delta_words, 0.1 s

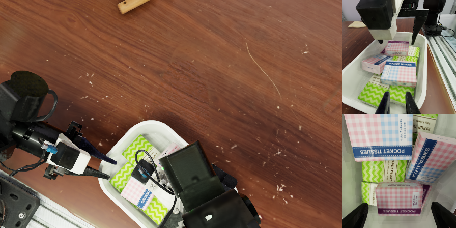R 34 697 -10, -9 99 6, 54 -1 84, 88. L -116 695 49, 87 31 -39, -43 6 -90, 20. Camera 774, 0 98 21, 100 0 0

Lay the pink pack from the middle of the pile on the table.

R right 3 down 15 near 2 tipaway 0 close 1 L left 5 down 14 ccw 2 tipleft 4 open 1
